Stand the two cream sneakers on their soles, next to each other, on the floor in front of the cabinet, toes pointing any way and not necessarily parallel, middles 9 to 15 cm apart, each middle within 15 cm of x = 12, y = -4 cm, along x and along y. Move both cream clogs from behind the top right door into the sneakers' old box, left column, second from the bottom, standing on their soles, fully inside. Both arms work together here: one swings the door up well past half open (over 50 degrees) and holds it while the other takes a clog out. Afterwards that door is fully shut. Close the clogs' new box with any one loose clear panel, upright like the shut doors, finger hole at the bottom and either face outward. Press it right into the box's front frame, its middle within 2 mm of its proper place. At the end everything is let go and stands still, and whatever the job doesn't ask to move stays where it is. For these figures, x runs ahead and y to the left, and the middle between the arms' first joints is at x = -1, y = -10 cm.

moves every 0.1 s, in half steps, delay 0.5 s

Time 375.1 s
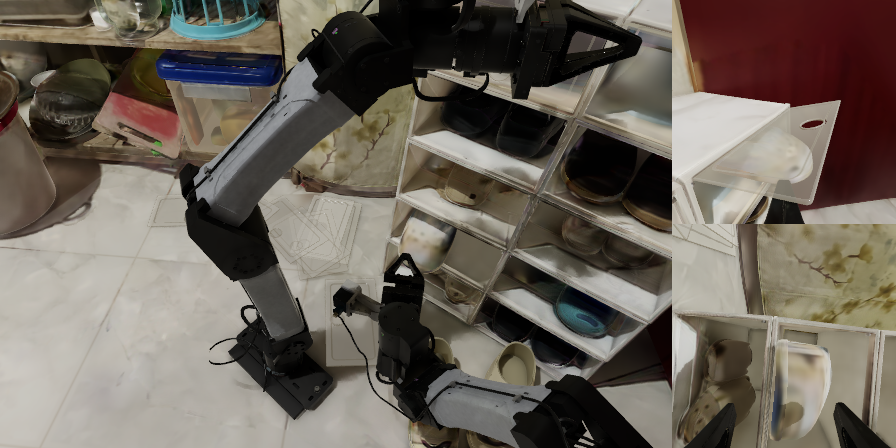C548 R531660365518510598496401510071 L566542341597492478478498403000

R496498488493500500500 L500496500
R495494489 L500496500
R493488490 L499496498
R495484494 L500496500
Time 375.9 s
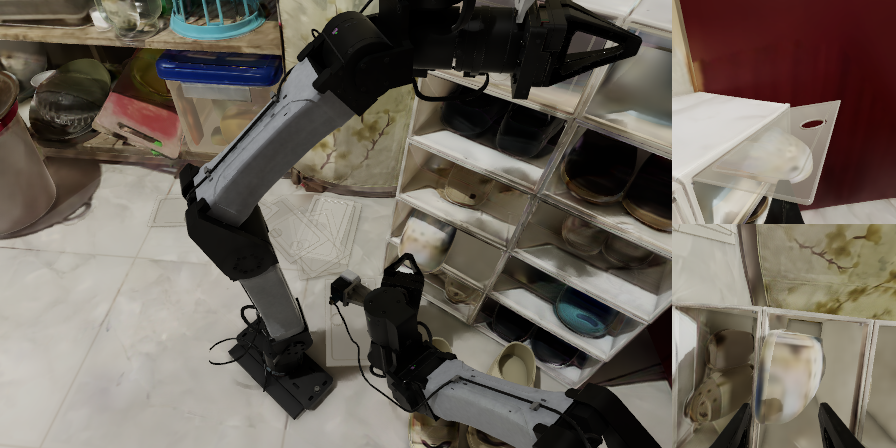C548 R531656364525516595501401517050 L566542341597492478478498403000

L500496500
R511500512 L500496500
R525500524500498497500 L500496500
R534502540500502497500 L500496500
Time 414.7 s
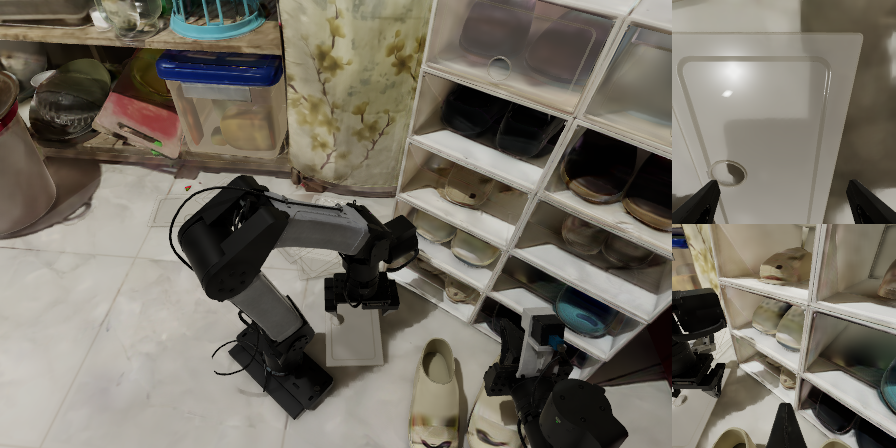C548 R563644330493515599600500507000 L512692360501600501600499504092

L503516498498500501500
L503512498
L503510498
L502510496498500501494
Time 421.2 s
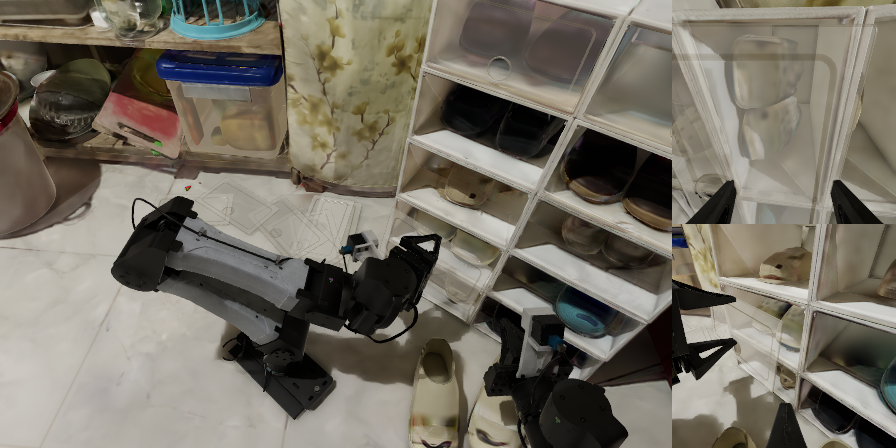C548 R563644330493515599600500507000 L542645365564516575512401510069

L493474515506492488500
L495480514506492491500
L497480510506492491500
L494474509505494489500
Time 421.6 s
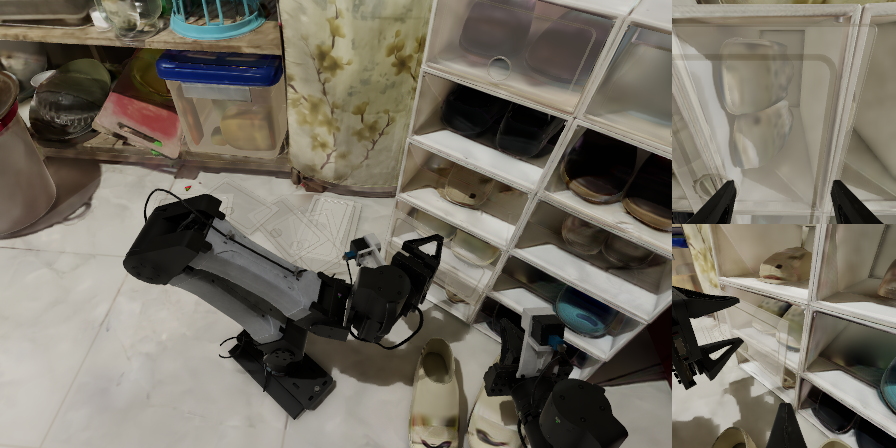C548 R563644330493515599600500507000 L543645366562507578507400503069

L494468509503494488500
L494466509502494489500
L494466509502494489500
L494468509502494489500
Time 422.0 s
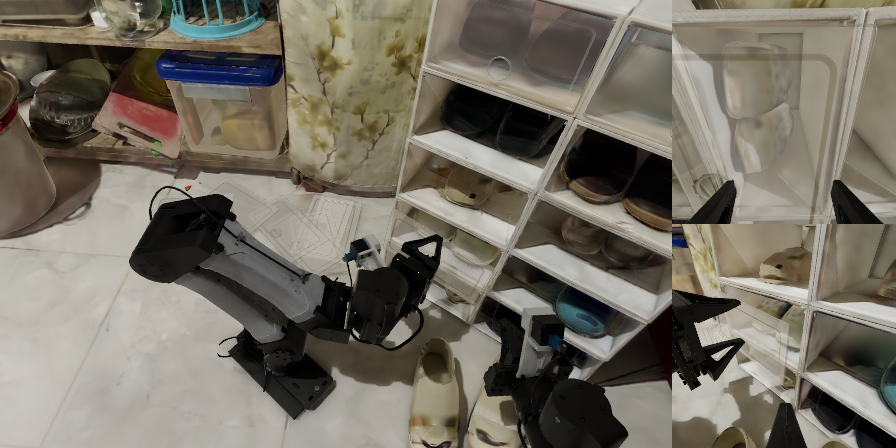C548 R563644330493515599600500507000 L543647367561505579507400501069

L496470508502496489500
L498476504501496492500
L501482502501498494500
L502488499
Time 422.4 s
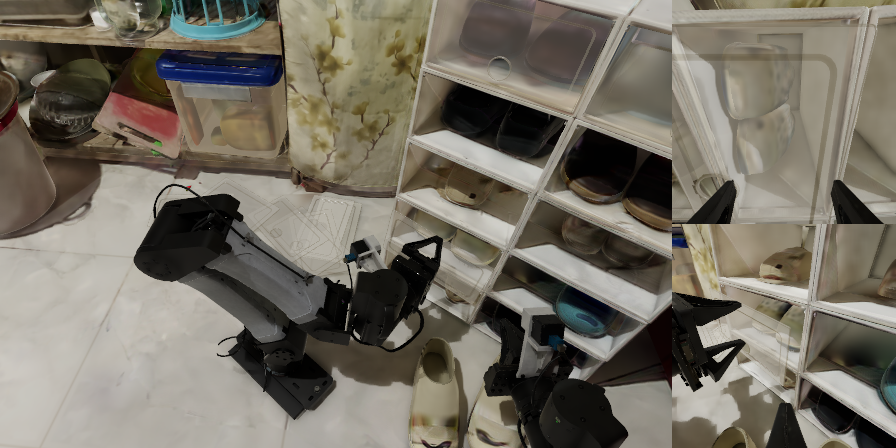C548 R563644330493515599600500507000 L543647367561504579507400500070

L503492498
hold
hold
hold
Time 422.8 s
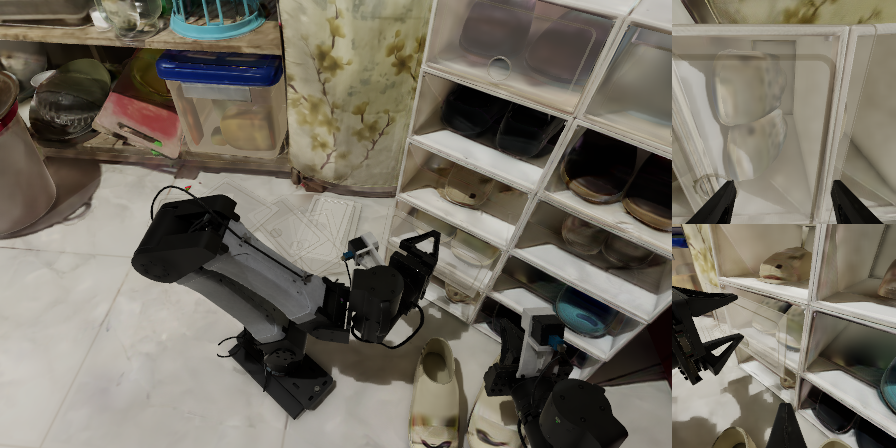C548 R563644330493515599600500507000 L542645368559501581504400499070

hold
R495498516 L510506503497504500500
R486494532504498502500 L516510508499508498500
R482496547 L521512512499510498500
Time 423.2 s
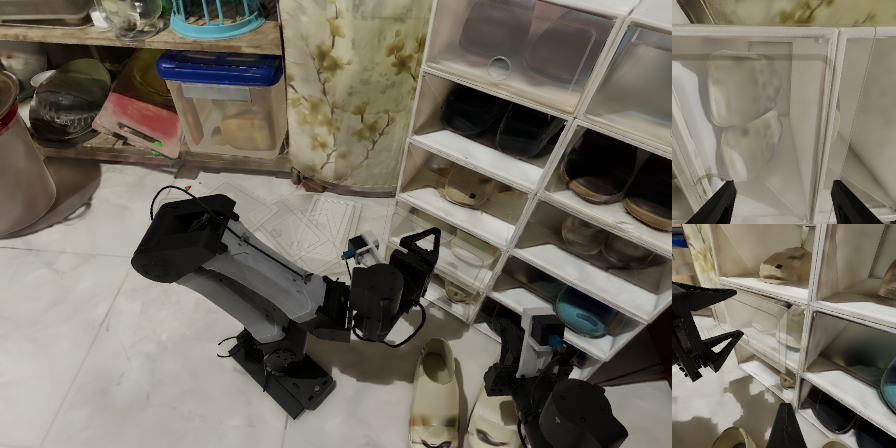C548 R563644330493515599600500507000 L542643368558500581502400499070

R478492555506496501500 L525514511498512497500
R479484557507496503500 L523510508498512497500
R479480557510496503500 L522506506498510497500
R478482558510496503500 L515504507498508497500
R477488556508496501500 L509504506498506497500
R477488556508496501500 L504502505498506497500
R478488558508496501500 L501502504
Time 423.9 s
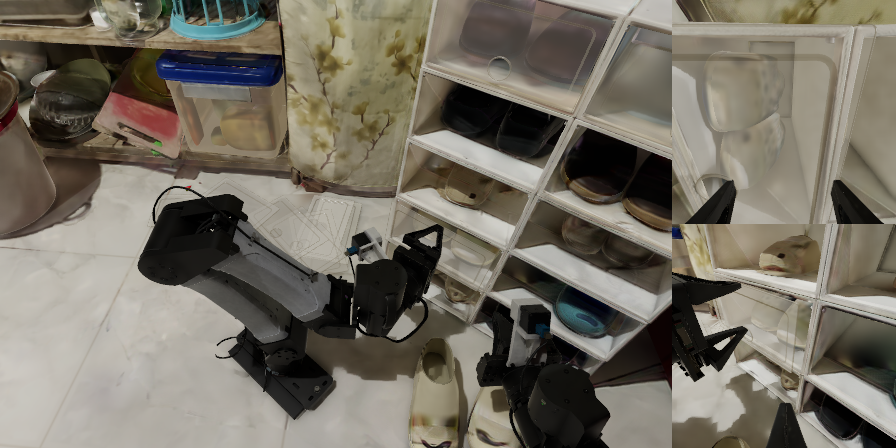C548 R561647335493518598600499507000 L544644371559501581503400499070

R479488557507498503500 L499502506498500497500
R479490557507498503500 L499502506499496496500
R480490554506498501500 L500502507499494496500
R482494550506496501500 L502502506499494496500
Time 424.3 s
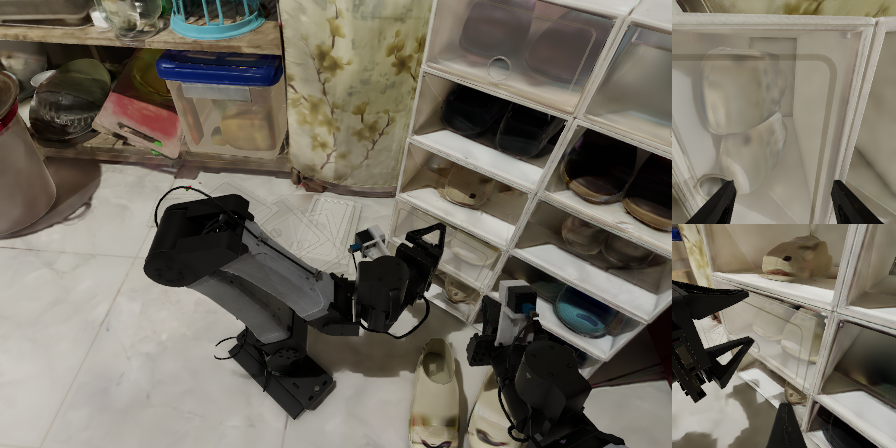C548 R559648343492517598600499508000 L545645372560501580503400499070

R484494543506496501500 L499500506499494498500
R487496537 L498500504
R486494532 L497504502
R487494529 L495504504
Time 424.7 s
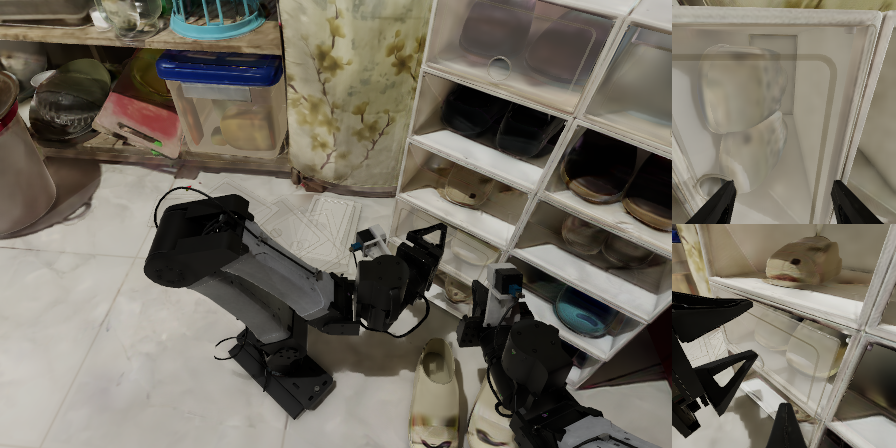C548 R556648351491516598600500509000 L546645372561501579503400499070

R488494531 L495506504
R489496530 L495506504
R492496526 L495506504
R493496517 L495508504
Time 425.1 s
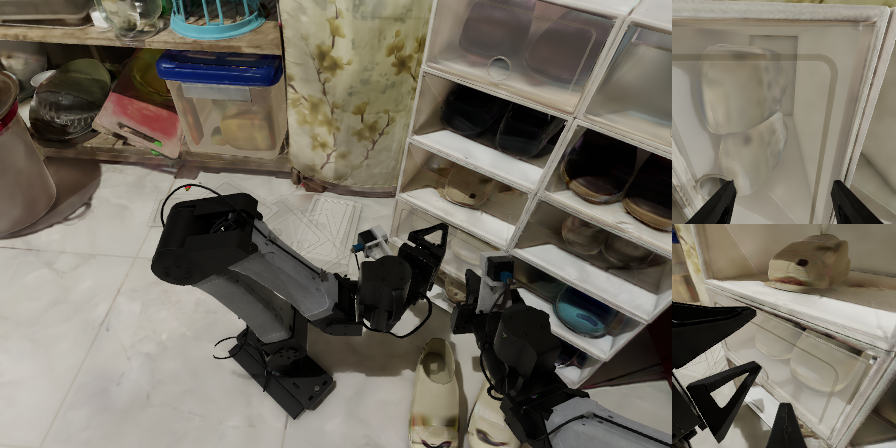C548 R555648356490515598600500510000 L546645373560501580503400499070

R493496515 L497508502
R495496514 L498508504500498497500
R495496514 L498508504
R494496512 L497508502
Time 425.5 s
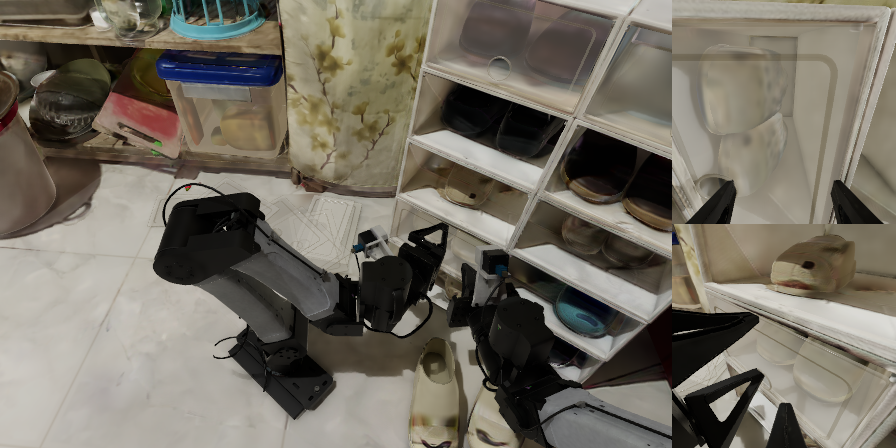C548 R554648359490515598599500510000 L547645373560501580502400499070

R495496511 L497508502
R496496505 L497508502
R498496504 L497508502
L498508501
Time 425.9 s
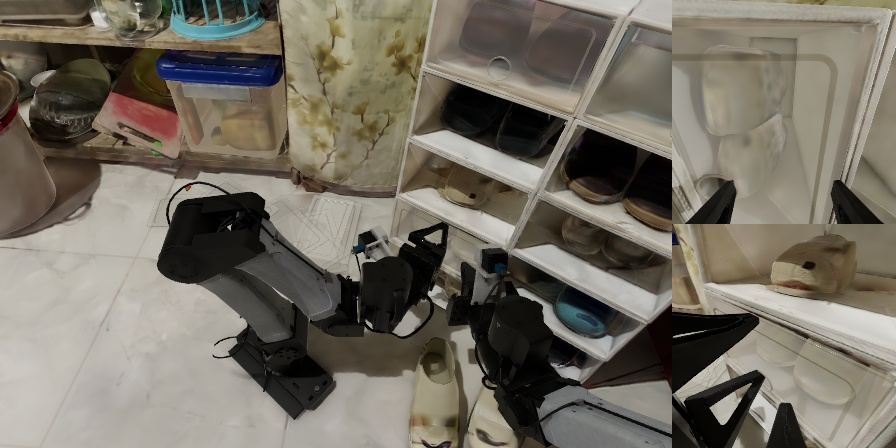C548 R554648359490514598599500510000 L547646373559500581501400499070

L497508502
L497508502
L498508501
L498508501
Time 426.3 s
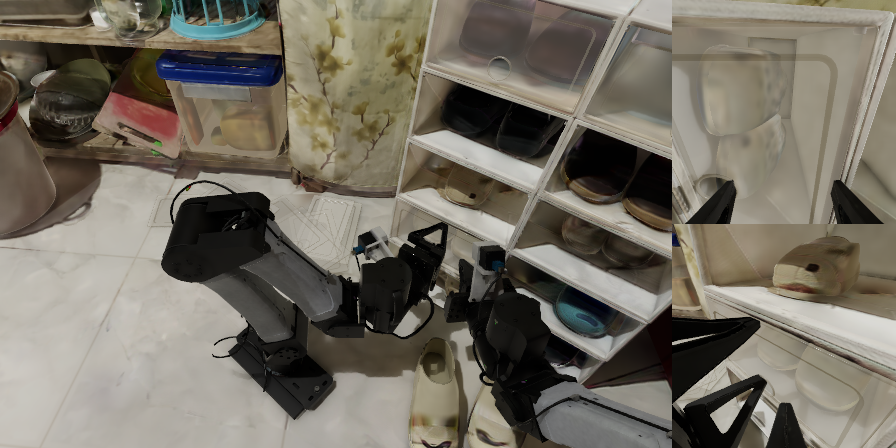C548 R553648361489513599599500511000 L547646373559499581499400499070

L498508501
L497508502
L498508501
L498508501
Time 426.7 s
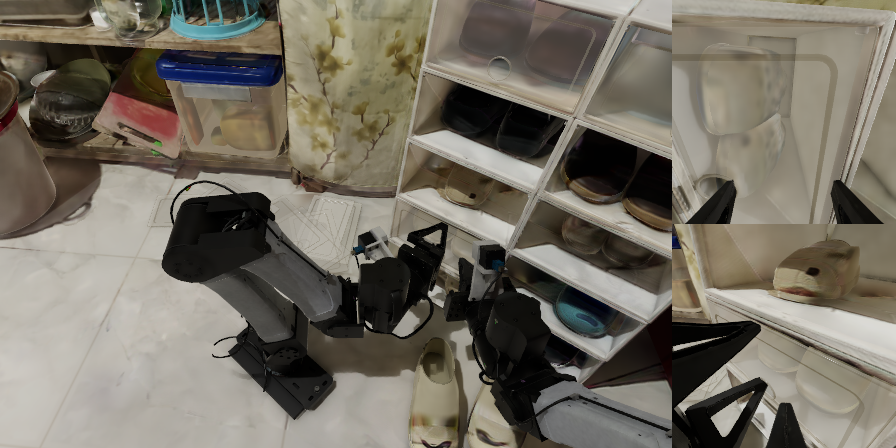C548 R553647361489513599599500511000 L547646373560498580499400499070

L498506501
R503502510 L498506501
R505502521 L498506501
R508502529 L498506501
R508504529 L498506501
R505506524 L498506501
R501508519 L498506501
R507506513 L498506501
R513506508 L498506501
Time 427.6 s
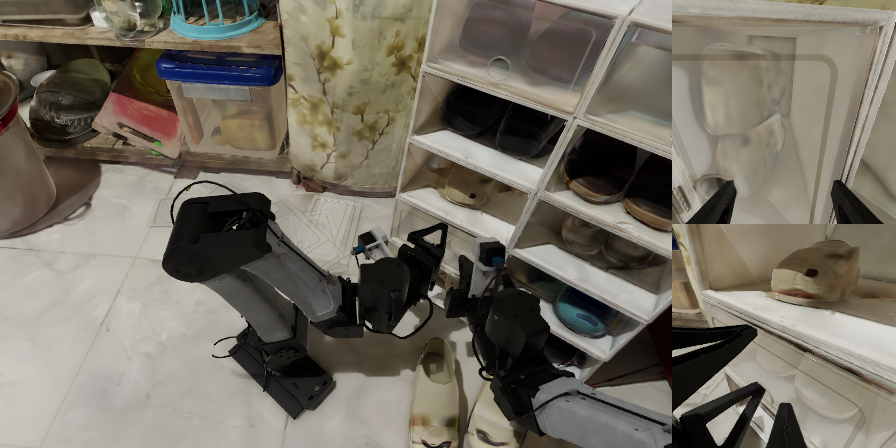C548 R554647363490512599599500510000 L547646373560498580499400499070

R516506505499506498500 L500500500501498504514
R518506504499506498500 L502492499501498504506
R517506507499508498500 L502488499
R517504510499508498500 L505482496
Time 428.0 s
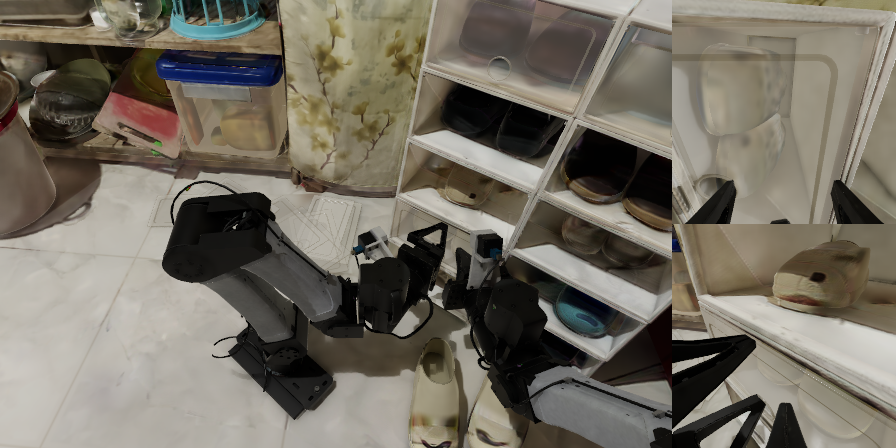C548 R553647367487512598599501513000 L547646373560498580499400499070

R517502513499508498500 L500484490
R518502514499508498500 L495484486
R517504513497508500500 L493484483
R519502513499508498500 L493486483
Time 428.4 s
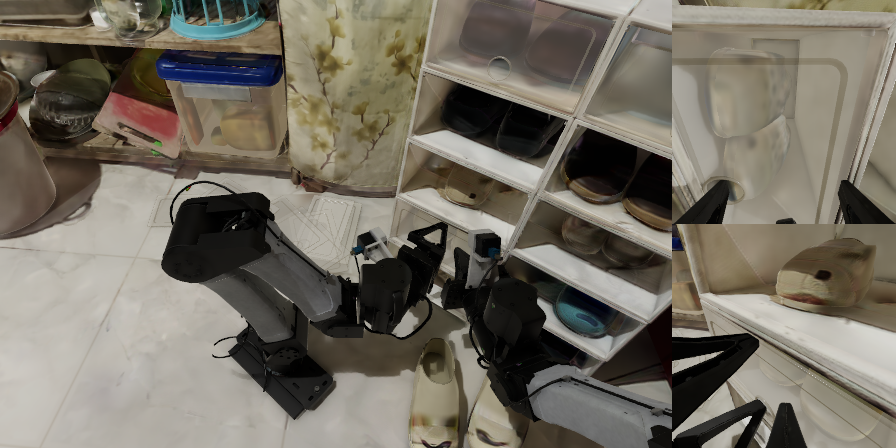C548 R552648367486512598599501514000 L546647373559500581502400499078

R518504512497508500500 L498480477500506490500
R521504512499508498500 L502472472499508486500
R517504510499508498500 L504468472500510483500
R519504509499508498500 L508466477500510483500
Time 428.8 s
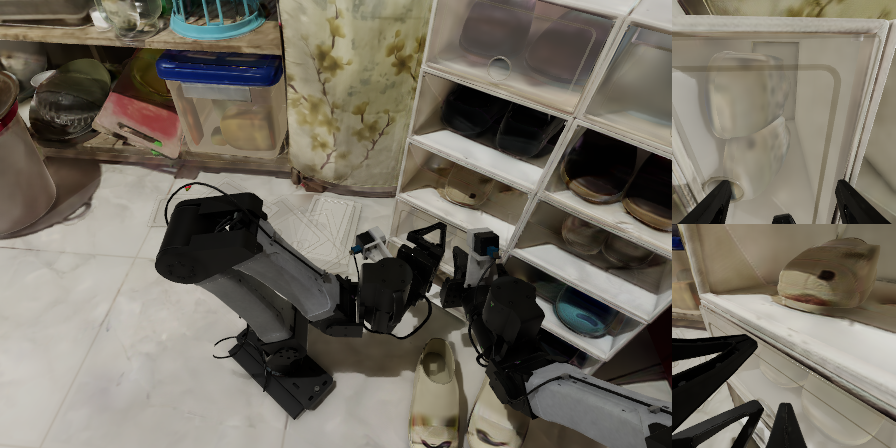C548 R552648368485512598599500515000 L545647373557502582504400499076

R519504509500508500500 L510468483500510483500
R520504508498508501500 L513468483500510483500
R520504508498508501500 L514468482500510483500
R520504508498508501500 L515466484500512483500
